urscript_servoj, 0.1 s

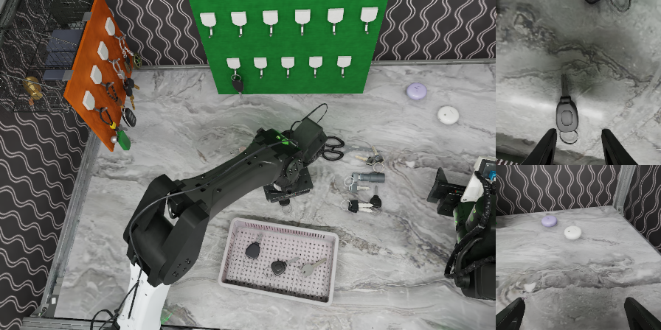R joints -2 90 14 57 6 5, 364 -343 88, 93 -16 -33, -18 -98 -4, 90. L joints -42 124 96 -54 -3 -56, 347 25 40, 15 -2 -99, 28 -96 7, 42. Camera -3 -1 868, 44 13 -89, 7 -99 -11
servoj([-0.0402, 1.5671, 0.2434, 0.9917, 0.1096, 0.0829]) # right
rq_move(0) # right
servoj([-0.7252, 2.1674, 1.6773, -0.9367, -0.0562, -0.9830]) # left
rq_move(137) # left

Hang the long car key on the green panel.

servoj([-0.7267, 2.1692, 1.6944, -0.9851, -0.0531, -0.9844]) # left
